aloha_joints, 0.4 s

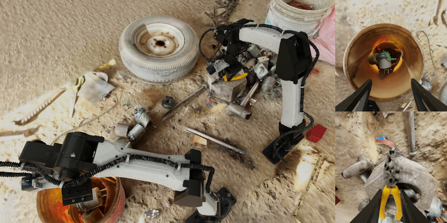R joints -5 120 101 -78 -4 -83, 374 -231 109, -11 8 -99, 97 -21 -12, 37. L joints 46 110 126 -87 0 -21, 283 506 276, 23 24 -94, 91 -40 12, 79. Camera 5 407 895, 42 -33 -85, -62 -79 0
[0.811, 1.916, 2.199, -1.511, 0.000, -0.364, 0.84, -0.087, 2.086, 1.763, -1.360, -0.073, -1.445, 0.40]

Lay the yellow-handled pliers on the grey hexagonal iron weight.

[0.811, 1.916, 2.199, -1.511, 0.000, -0.364, 0.84, -0.087, 2.084, 1.777, -1.315, -0.004, -1.442, 0.16]
